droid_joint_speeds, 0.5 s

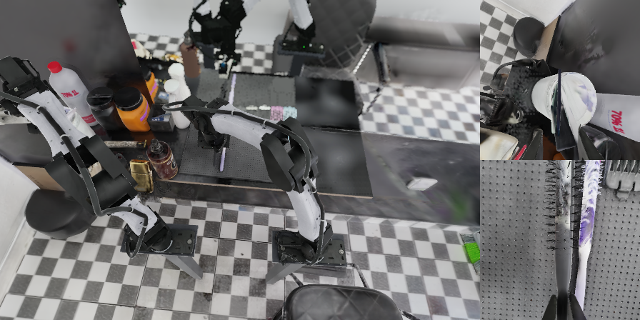R joints 50 121 98 -56 13 47, 317 91 71, 29 0 -96, 3 -100 1, 8. L joints 48 90 86 -48 -11 -61, 253 560 238, 26 59 -76, 85 24 48, 28. Camera -166 -7 831, 49 1 -87, 6 -100 2

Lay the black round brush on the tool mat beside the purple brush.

[-0.01, 0.09, 0.07, -0.04, -0.02, 0.07, 1.00, 0.01, 0.00, 0.00, 0.00, 0.02, 0.00, 0.70]
